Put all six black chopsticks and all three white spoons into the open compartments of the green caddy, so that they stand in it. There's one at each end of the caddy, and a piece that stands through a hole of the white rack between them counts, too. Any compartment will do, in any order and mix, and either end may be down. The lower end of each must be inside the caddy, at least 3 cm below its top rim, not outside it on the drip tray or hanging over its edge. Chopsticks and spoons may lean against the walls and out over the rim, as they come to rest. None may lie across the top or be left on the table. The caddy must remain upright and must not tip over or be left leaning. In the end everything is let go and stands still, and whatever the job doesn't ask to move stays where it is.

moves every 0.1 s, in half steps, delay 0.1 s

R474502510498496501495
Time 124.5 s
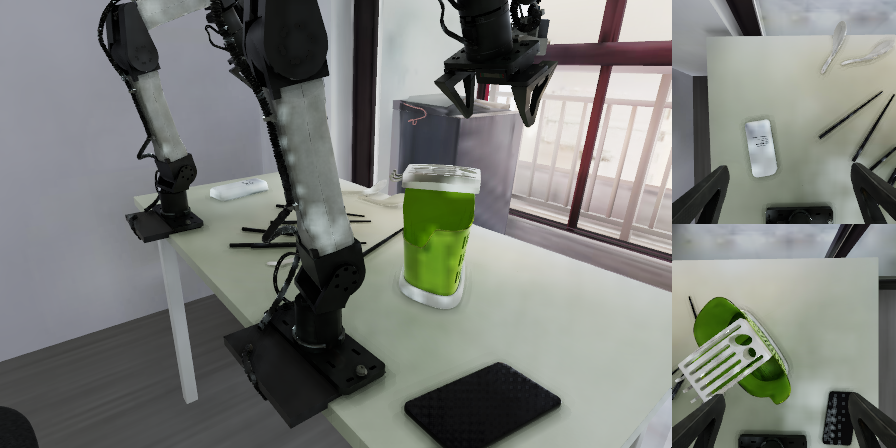C520 R557516403533590528560502420094 L449513542538589527561499421094

R449502517498492499495
R424504525493480498492
R412500520490472495492
R416500513486466494492
R420508505482462495492
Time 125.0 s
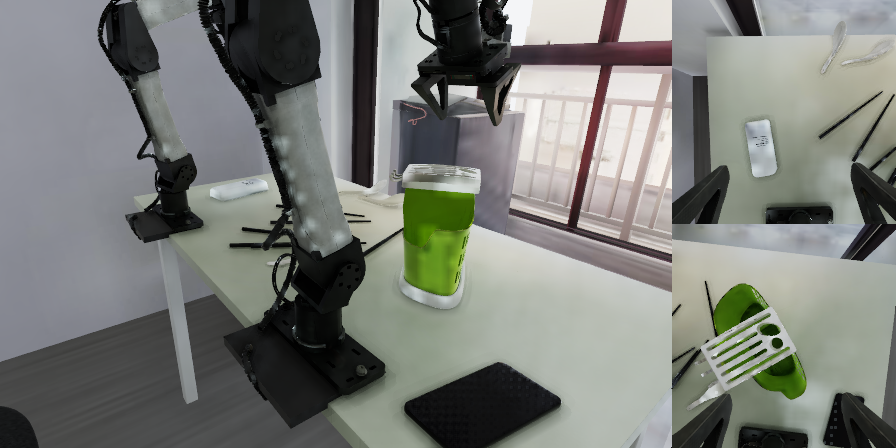C520 R547516409531590530571500430082 L449513542538589527561499421094

R427518501478460496492
R429520500475456495492
R429520498475454495492
R429520498475452493492
R430522496475452493492
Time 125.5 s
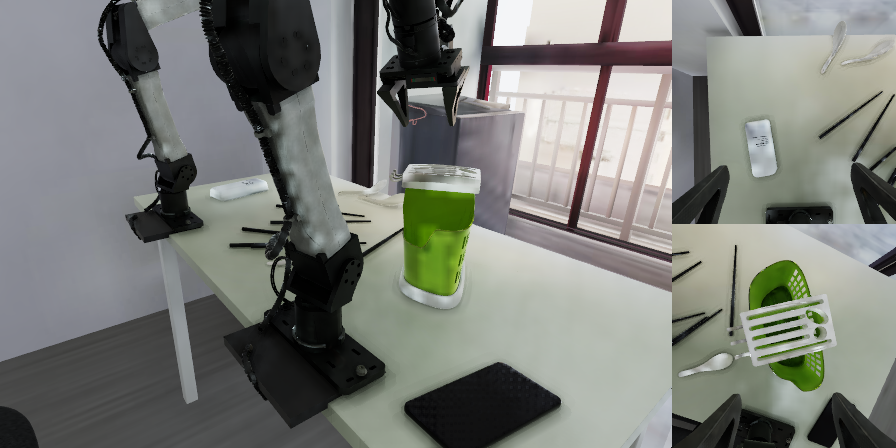C520 R533519414525592529588491453068 L449513542538589527561499421094

R434524495475452493492
R438524494475452493492
R439526493475452493492
R439528493475452493492
R441530493475452493492
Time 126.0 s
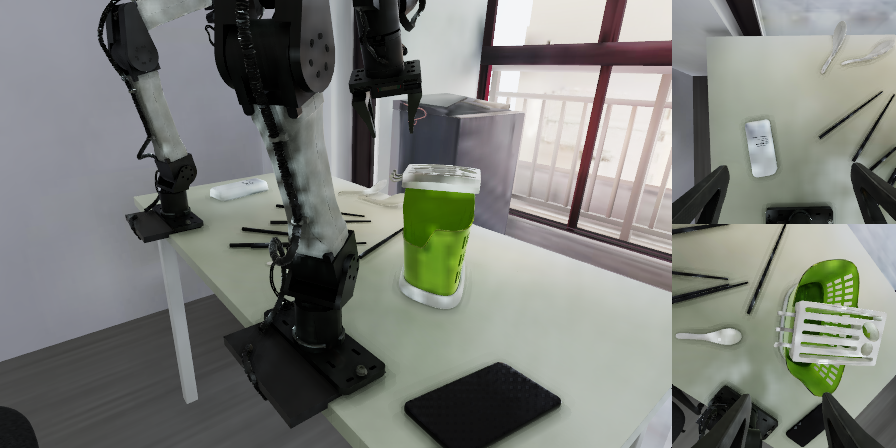C520 R520524418519595525598484487053 L449513542538589527561499421094

R443534492474452491492
R446536493474452491492
R448538495474452491492
R453540497474452491495
R454544501474452491500
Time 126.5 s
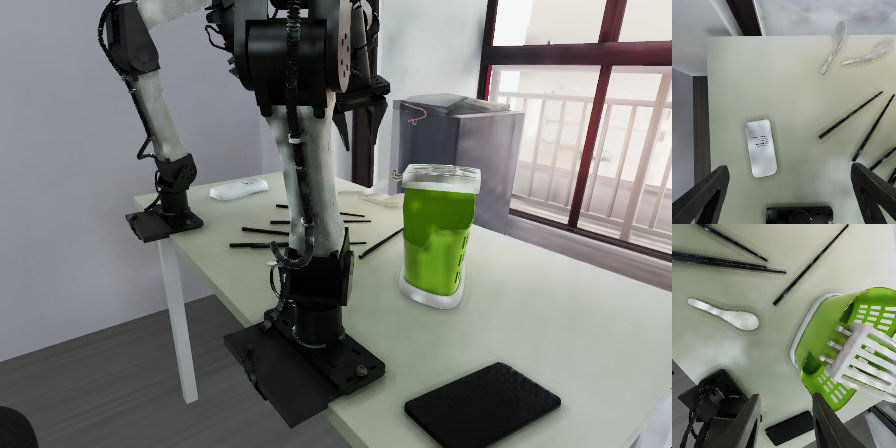C520 R508529421515597520596480521039 L449513542538589527561499421094

R455544503474452491500
R456544507476452490500
R459544510478450490500
R459548510478450490500
R461548510478450490500
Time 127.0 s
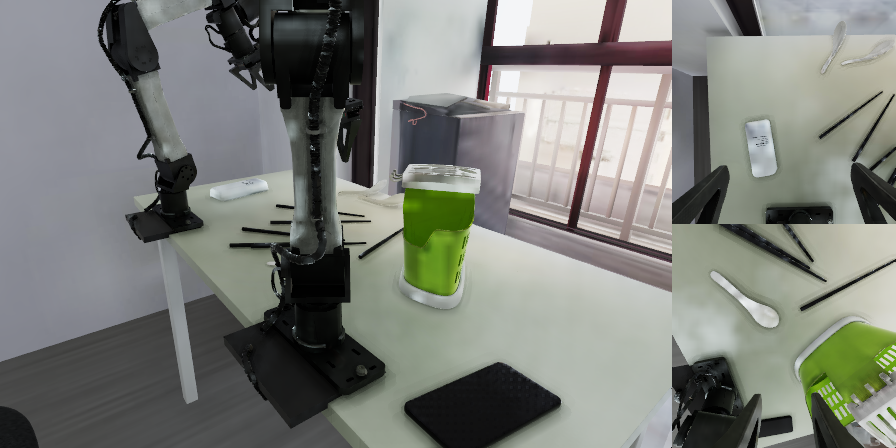C520 R497538423514598511581483556038 L449513542538589527561499421094

R461550510478448490500
R463550509478448490500
R464552507478448490500
R464552507479448492500
R466554506479446492500
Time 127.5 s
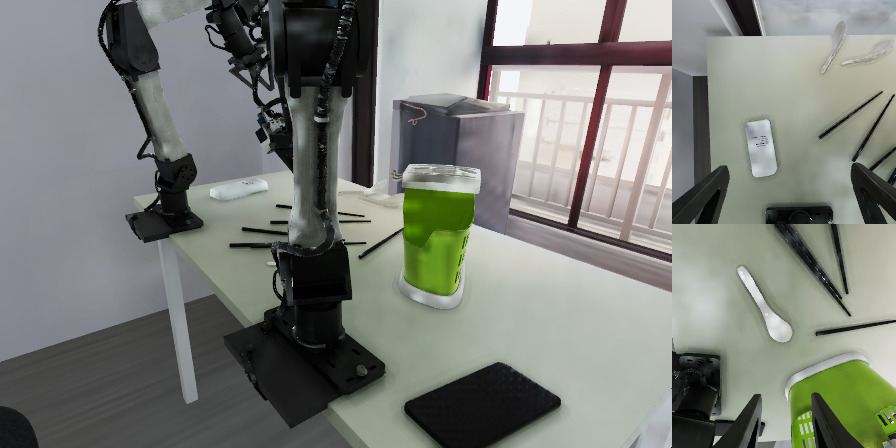C520 R489547427515599505561487578038 L449513542538589527561499421094

R468556505478446490500
R468564505478446490500
R468570503478448490500
R472570504481458491500
R478564502486468494500
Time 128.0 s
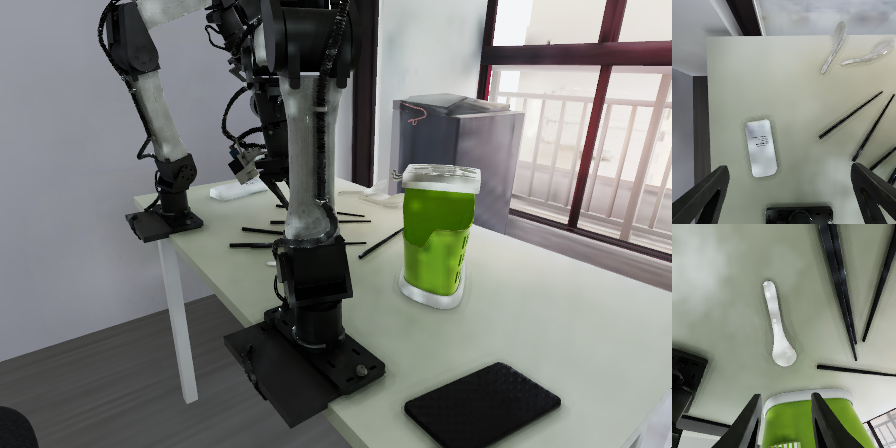C520 R480560429518598498531496595038 L449513542538589527561499421094

R484556501490476495500
R493538496492484494500
R496532495492490494500
R500530492492494494500
R503532489492494494500
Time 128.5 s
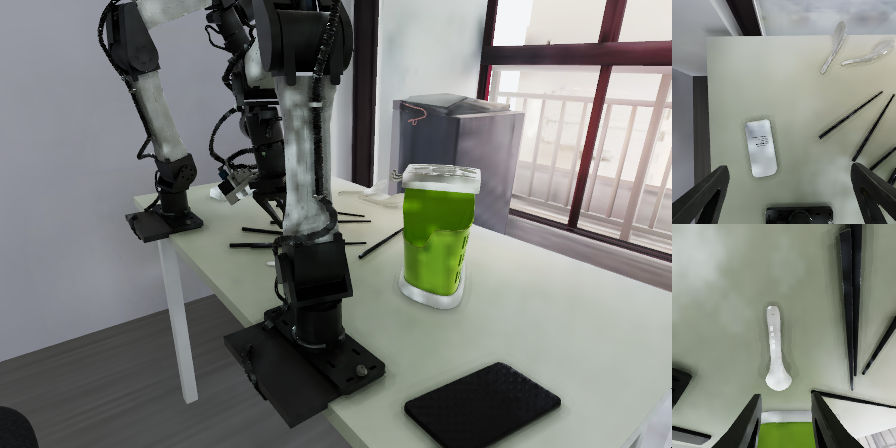C520 R477567431518598499523497597038 L449513542538589527561499421094

R502530485492494494500
R502528487492496494500
R502526487492496494500
R504526486492496494500
R504526484490496495500
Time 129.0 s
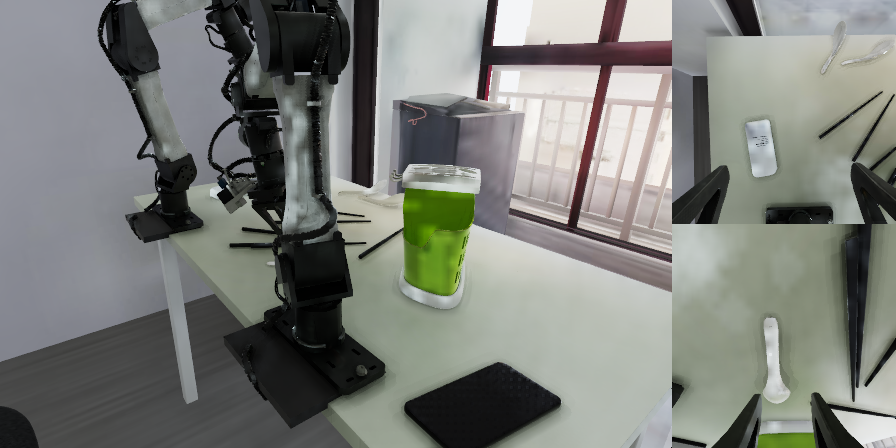C520 R476571432518598499522497598038 L449513542538589527561499421094

R506520484490496495500
R505514482490496495500
R507510481490496495500
R506508479490496495500
R506508479489496493500
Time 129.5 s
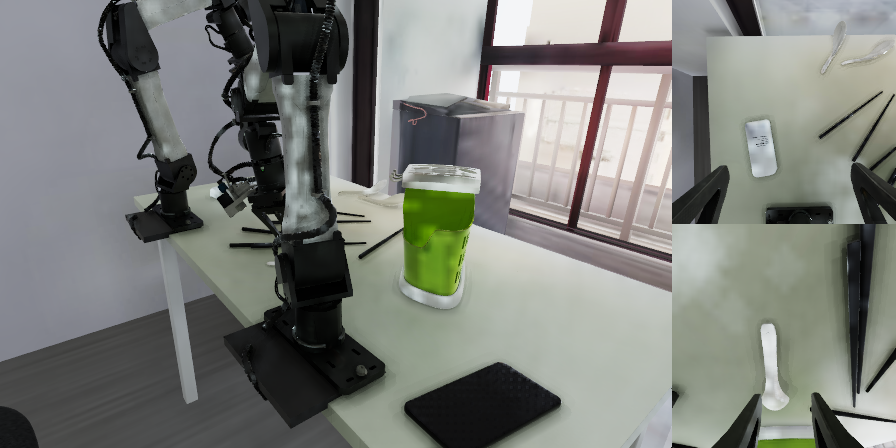C520 R476573433518598500522496598038 L449513542538589527561499421094

R508508479489498493500
R508508479490498495500
R509504483492498494500
R508500485493498496500
R505498490495500497500
R504498493
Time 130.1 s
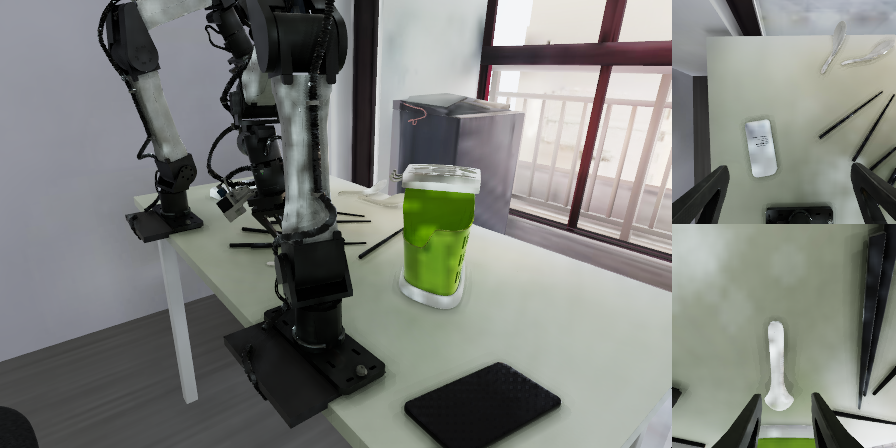C520 R476574431520598497520499598038 L449513542538589527561499421094

hold
hold
hold
hold
hold
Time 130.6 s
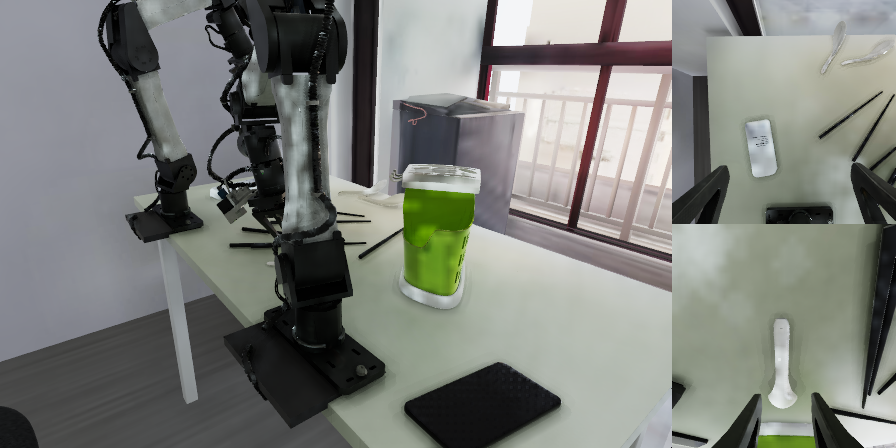C520 R477574430521598495520500598038 L449513542538589527561499421094

R496512499
R491524498
R491540497
R489548503
R489546512507504502500
R489534518509506503500
R487528519510506505500
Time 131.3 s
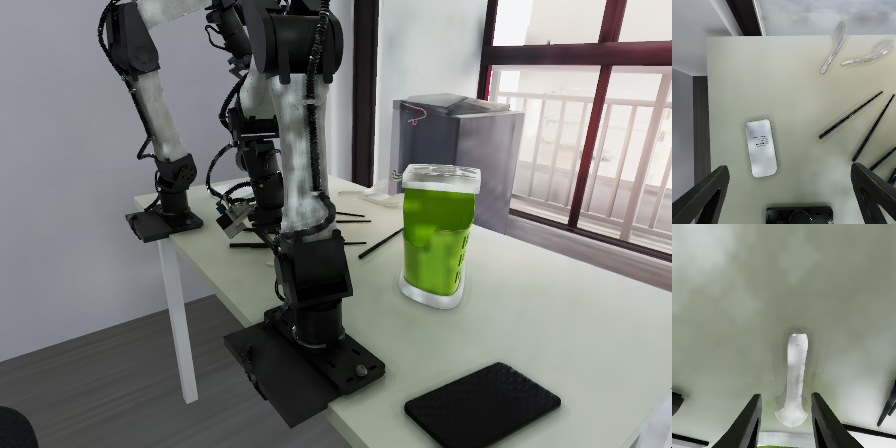C520 R477581427523597492519504598038 L449513542538589527561499421094

R489524518509504503500
R490526516507504504500
R491526513507504504500
R491522513507504504500
R491518513507504504500
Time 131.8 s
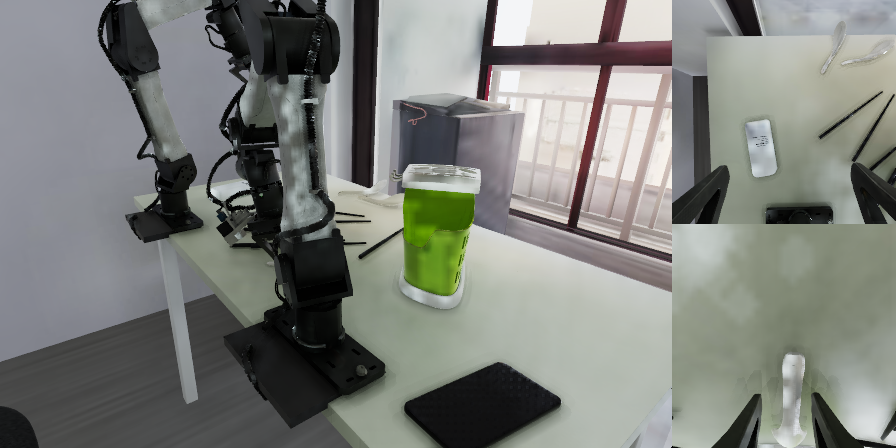C520 R476585427522597492520503598038 L449513542538589527561499421094

R491516513507504504500
R491514511507504502500
R493512511507504502500
R493510511507504502500
R493508511507504502500
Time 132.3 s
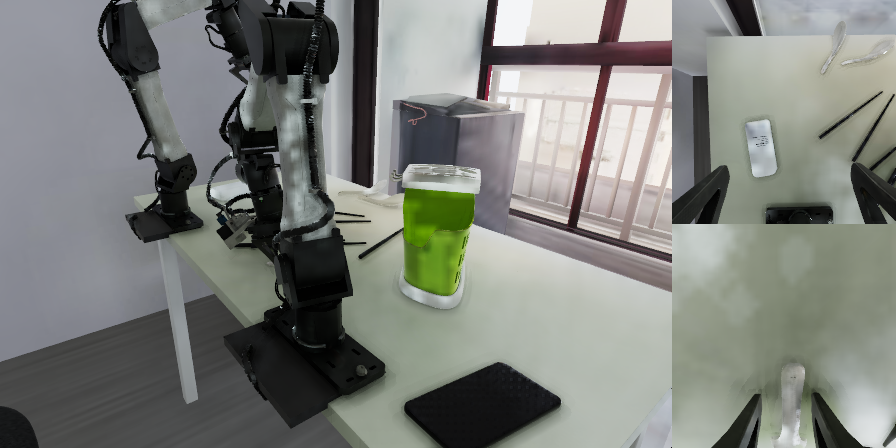C520 R476586428522597493520503598038 L449513542538589527561499421094

R495508510507504502495
R495508510505504503495
R494508508505502503492
R493508506503502503492
R495508504501502504492
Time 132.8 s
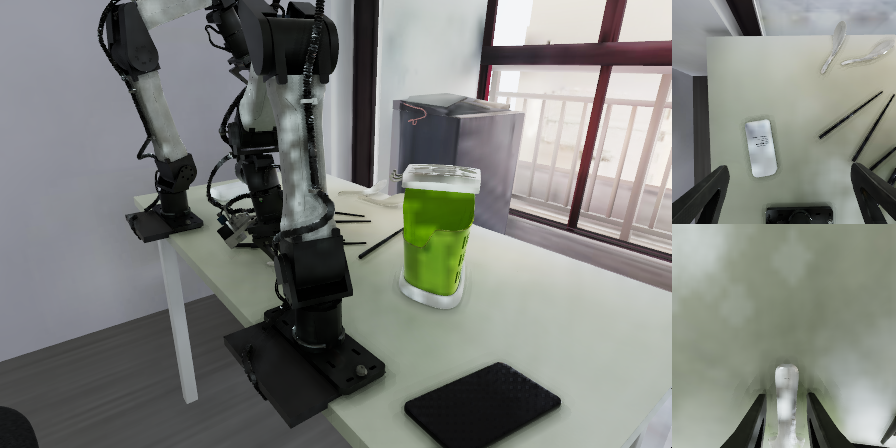C520 R476586429523597495521500598029 L449513542538589527561499421094

R494506502501500504494
R496506499
R496506499
R496506499
R496506499
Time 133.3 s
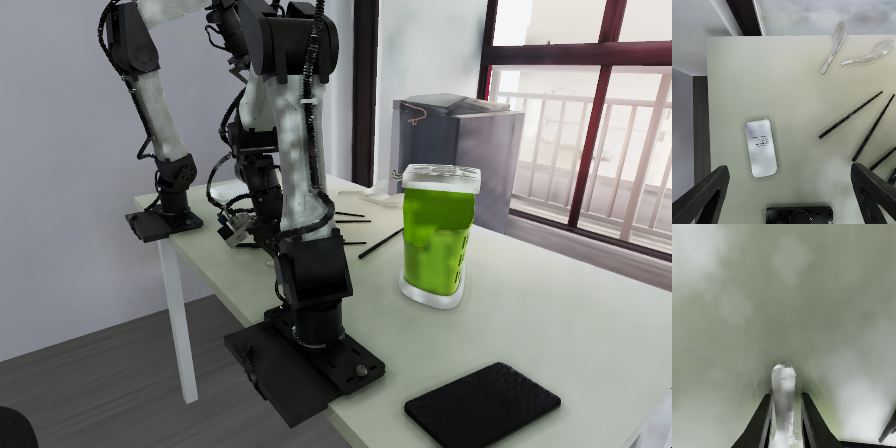C520 R476586429523597496521499598022 L449513542538589527561499421094

R496506499
R495506497499500502495
R495506497499500502495
R496506499499500504492
R498506499499502504492
R498506499499502504495
R498506499
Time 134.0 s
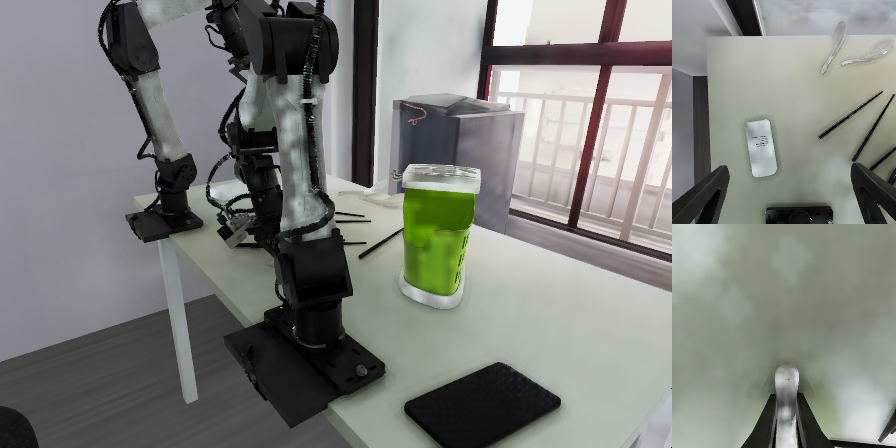C520 R476586429523597496521499598014 L449513542538589527561499421094

R498506499
R496506499
R496506499499502504506
R496506499
R498506499
R498506499
R498506499
R496506499
R496506499
R496506499
R498506499
R498506499
R498506499
R496506499
R496506499
R496506499
R498506499
R498506499
R498506499
R496506499
R498478499 L515502502500500500495
R498452499 L530504502500502500495
R500424500 L545510503501502498492
R502396499 L554512507503502495492
R506374498 L555516511504504493492
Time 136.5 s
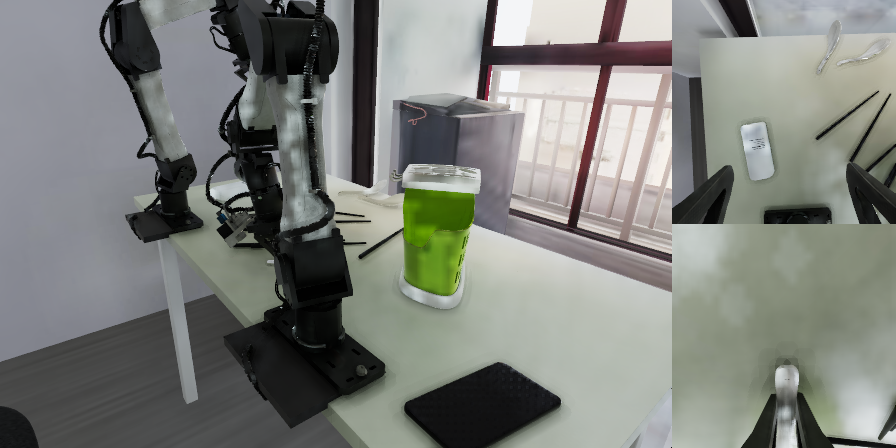C520 R476584429523597495521500598014 L453514541539589526559498419085

R512368490 L555522511502504493492
R521372479 L555530511502506493492
R529376472494502500500 L557530510504508493492
R533378471501506504500 L557530510505510490492
R537376470509512508500 L560528511505512490492
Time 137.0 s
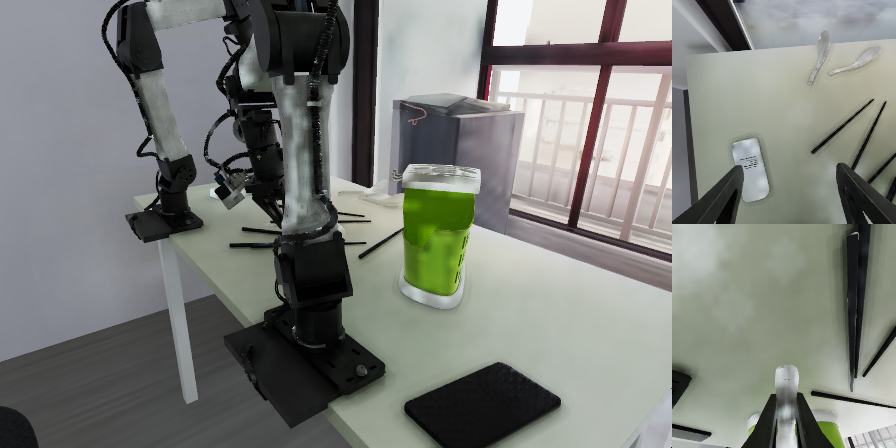C520 R476566431522598498522497597014 L462519541542587525554498416070

R539382470519520513500 L560530511505512488492
R537386470526526517500 L561532509505514488492
R533398471531532520500 L562534504504516486492
R532404474534534521500 L563532502504518486492
R531410478536536523500 L563530502506520486492
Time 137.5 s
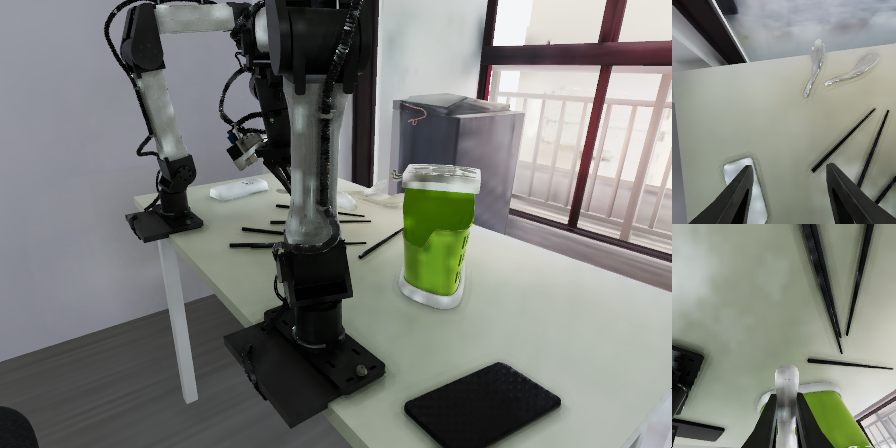C520 R482550429515598510535485592014 L470526543547585524550497413055

R533414478536536523500 L563530502506522486492
R533416478538538524500 L563532500506522486492
R535418477538538524500 L563534500506522486492
R535422479540536523500 L562534498504522486492
R535426479540536523500 L562534498504522486495
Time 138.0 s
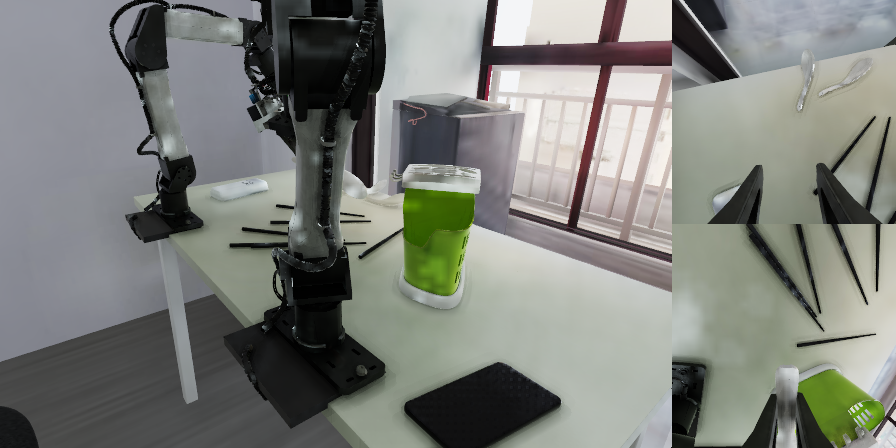C520 R489537426508595530558471576014 L479534544553582522542497409040

R536428481540534523500 L562534498506522484500
R537430483543534525500 L560536497506522484500
R540432486545534524500 L560536497506522484500
R538434489547532524500 L560534497506522484500
R538432489551532522500 L560536497506522484500
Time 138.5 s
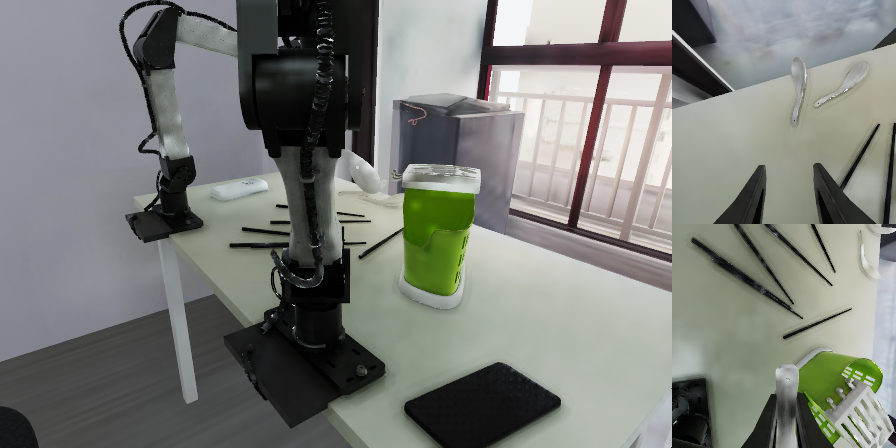C520 R498528422507588547578466552014 L487542544559578518533497406037

R537432491551530522500 L557536495506524486500
R537432491552528522500 L557536493506524486500
R538432493554526519500 L555536494506524486500
R536434493555522517500 L554540492506524484500
R534432494556520512500 L552540493506522484500
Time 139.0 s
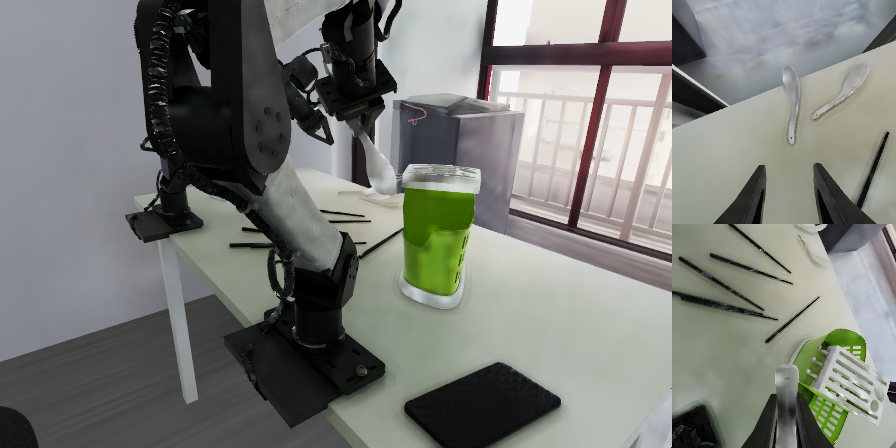C520 R510522417512577563594470519014 L494550545565575514524497403037

R534432496557518510500 L552542491506522484500
R532434497556516506500 L552540491506524484500
R532436497556514504500 L550540491506524484500
R532436497555512502500 L548540492506522484500
R534442496554514500500 L545542491506520486500
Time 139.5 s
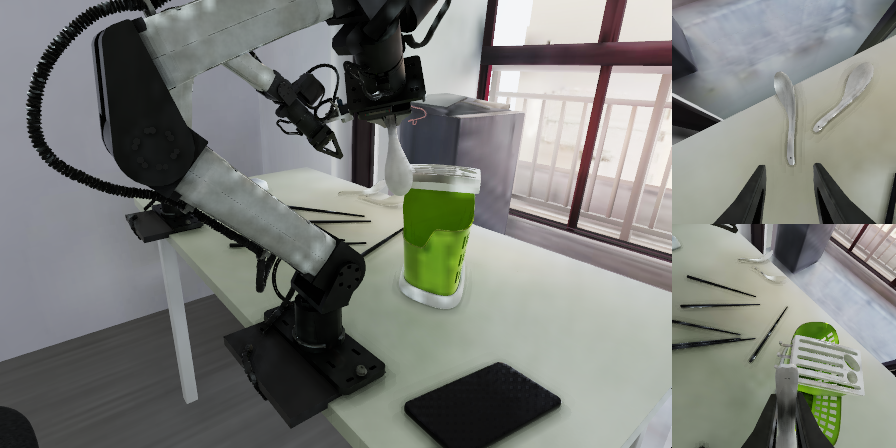C520 R523518413523559577597484483014 L502561546570571509515498401037

R534446496554514498500 L543542489505518488500
R534450496551514495500 L538542489503516489500
R534450496546512494500 L532538488503514491500
R529448498539510490500 L526534488502512491500
R522452498530504487500 L521528487502510493500
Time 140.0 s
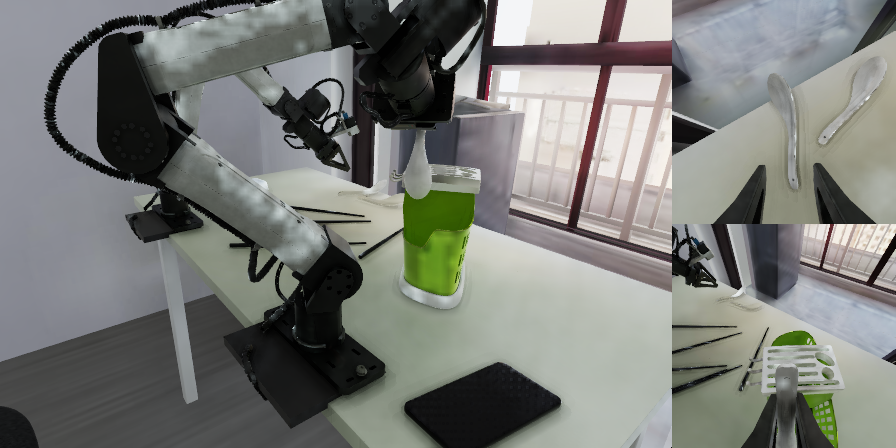C520 R533518410533544584594497465014 L506568546572569507510499401037

R516456499523500485500 L519522486502510493500
R514460498518498484500 L515520487500508494500
R512468498514496485500 L513518488501508496500
R512472498511496488500 L511520486499508496500
R510472497511496488500 L509520487499508498500
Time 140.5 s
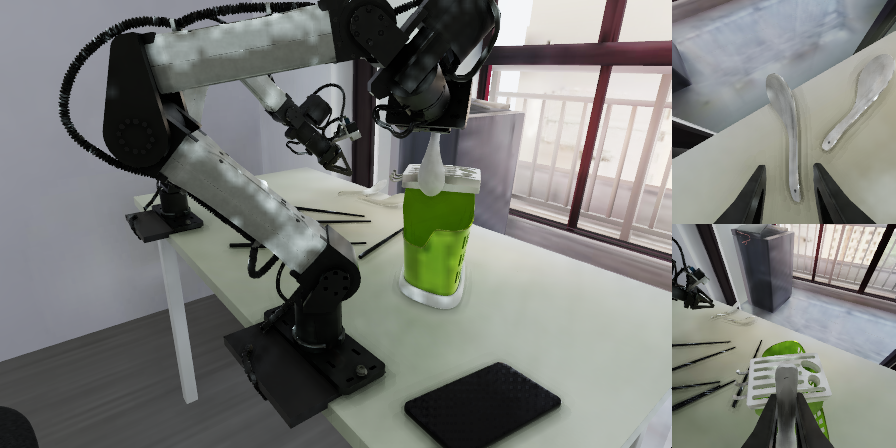C520 R538517409536536586592501461014 L508571546574567507510500400037

R508472498509496487500 L508522485499508498500
R506472498508498485500 L508522485499508498500
R500472500508496485500 L508518485499508498500
R498470501508496485500 L508514485499508498500
R496468499506496486500 L506512486499508498500
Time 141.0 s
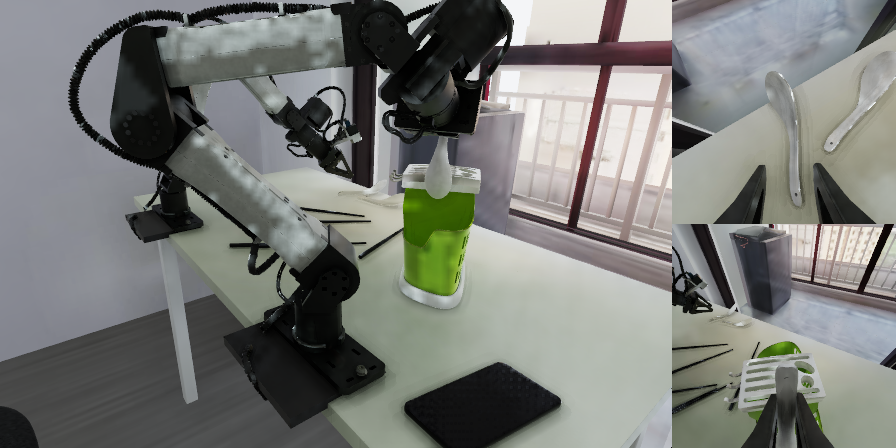C520 R541518408537535586592503460014 L508573546574567507509500400037

R494468502506496486500 L506512486499508498500
R494470502506496486500 L506512486498508499500
R492468502506496486500 L504510486498506499500
R492472500505496488500 L503506489
R494478500503498491500 L502502493
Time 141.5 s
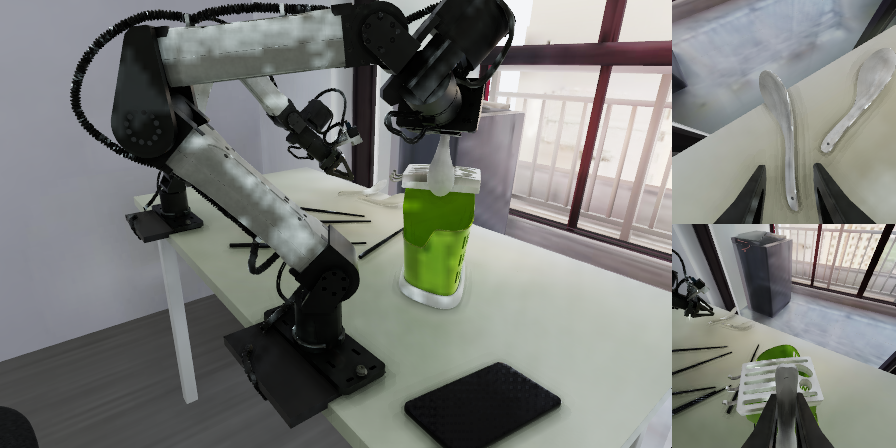C520 R541517408537533587592502461014 L509574545574567505507500400037

R496484501502498493500 L502498499
R496486501500498494500
R496488501
R498490501
R498492501
